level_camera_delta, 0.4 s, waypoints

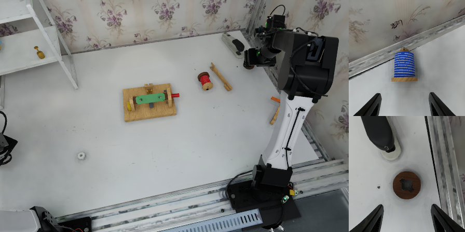R 333 668 687, -2 88 47, 100 -1 5, 68. L -562 658 268, -61 77 15, 24 0 97, 67. Camera 712, 0 84 54, 100 0 0

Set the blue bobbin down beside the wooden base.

R500493509504499501501 L500500500500500500499
